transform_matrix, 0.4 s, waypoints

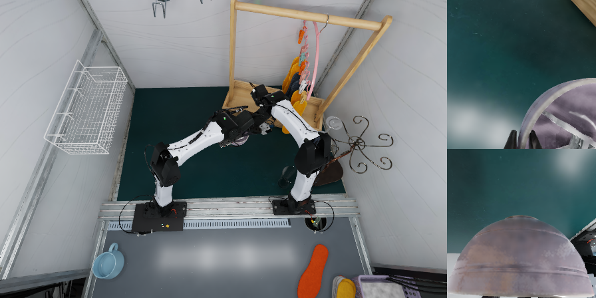R 309 -59 197, -9 57 -82, -99 -12 2, 33. L 291 8 183, 43 3 -90, 40 -90 16, 10. Camera -179 31 985, 45 -1 -89, -2 -100 0
right matrix: 0.082 -0.993 -0.087 0.309 -0.813 -0.117 0.571 -0.059 -0.577 0.024 -0.816 0.197; gripper: 0.033
left matrix: 0.808 0.398 0.434 0.291 0.427 -0.904 0.034 0.008 0.406 0.158 -0.900 0.183; gripper: 0.010

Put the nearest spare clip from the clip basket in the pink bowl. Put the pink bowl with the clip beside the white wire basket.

right matrix: 0.120 -0.992 0.023 0.305 -0.786 -0.081 0.613 -0.092 -0.606 -0.092 -0.790 0.253
left matrix: 0.792 0.428 0.434 0.293 0.455 -0.889 0.047 0.022 0.406 0.160 -0.900 0.185; gripper: 0.005
